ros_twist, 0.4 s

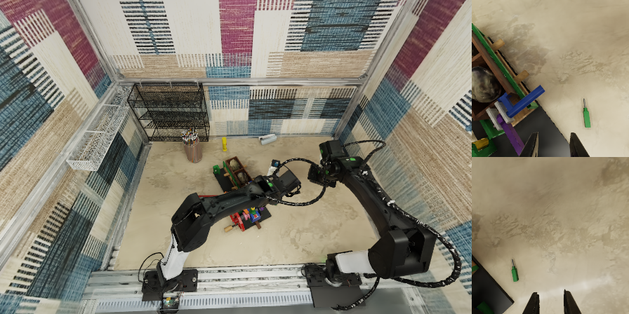R 323 -274 186, 40 2 -92, -32 -93 -16, 22. L 312 -84 157, 64 -9 -76, -24 -97 -9, 28. Camera -111 61 889, 62 -2 -78, -3 -100 0

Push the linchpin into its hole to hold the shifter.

right_twist: {linear: {x: 0.000, y: 0.000, z: -0.001}, angular: {x: 0.00, y: 0.00, z: 0.00}}
right_gripper: {position: 0.022}
left_twist: {linear: {x: -0.049, y: -0.086, z: -0.090}, angular: {x: -0.19, y: -0.08, z: 0.03}}
left_gripper: {position: 0.028}
